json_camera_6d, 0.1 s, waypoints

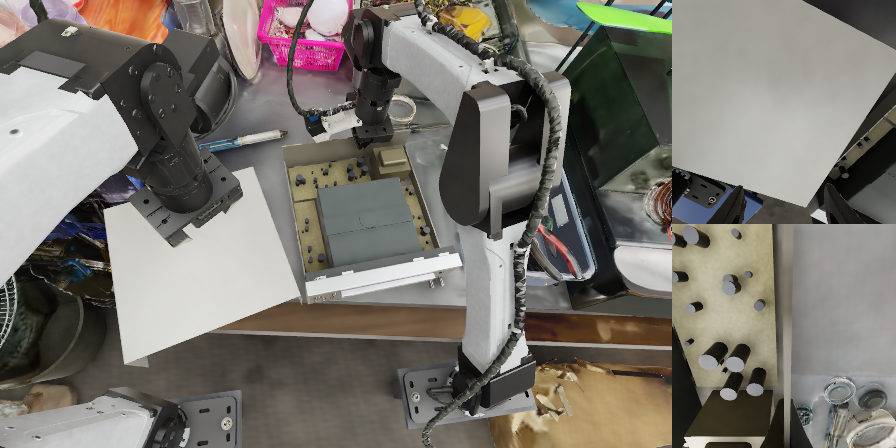R 51 -159 654, -9 39 91, -21 -91 37, 2. L -177 -4 442, -14 37 92, 69 -63 36, 57. Camera 585, 6 -44 -89
{"right": {"position": [0.051, -0.159, 0.654], "rotation": [-0.974, 0.155, -0.166, -0.208, -0.906, 0.368], "gripper": 0.002}, "left": {"position": [-0.177, -0.004, 0.442], "rotation": [-0.714, -0.680, 0.167, 0.685, -0.631, 0.364], "gripper": 0.057}}

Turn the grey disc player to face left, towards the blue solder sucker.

{"right": {"position": [0.098, -0.190, 0.651], "rotation": [-0.998, 0.008, -0.070, -0.029, -0.948, 0.316], "gripper": 0.000}, "left": {"position": [-0.109, -0.036, 0.479], "rotation": [-0.814, -0.565, 0.133, 0.573, -0.747, 0.335], "gripper": 0.057}}
